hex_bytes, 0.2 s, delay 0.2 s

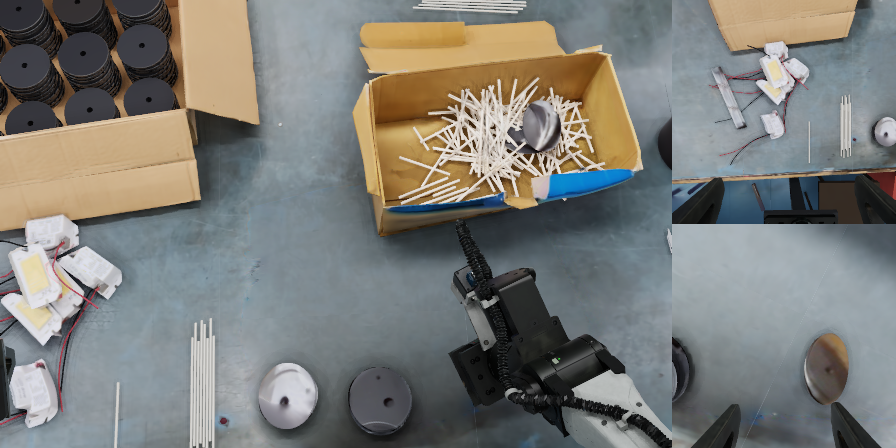R 182 1010 192, -14 95 27, 88 0 47, 64. L -347 760 135, -1 90 44, 100 -2 5, 94. Camera 1071, 0 94 33, 100 0 0

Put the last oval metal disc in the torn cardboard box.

7898188B1801824815568800800800800800800000
